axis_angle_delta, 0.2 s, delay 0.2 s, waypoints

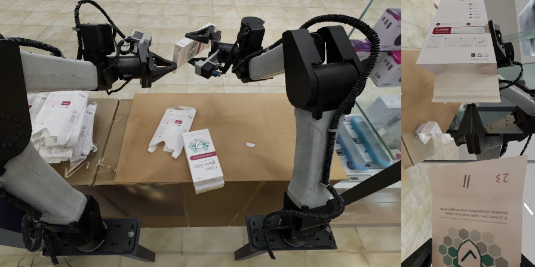R 481 8 204, 24 97 -1, 2 1 100, 77. L 389 56 209, 30 -94 -17, -18 -23 96, 0. Camera -85 -5 555, 58 -3 -82, -2 -100 2

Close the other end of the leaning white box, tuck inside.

right position: -0.3 0.5 0.0; rotation: 0.00 0.01 -1.00 0.5; gripper: 7.4
left position: 0.1 0.3 0.1; rotation: -0.04 -0.02 1.00 0.6; gripper: 0.0
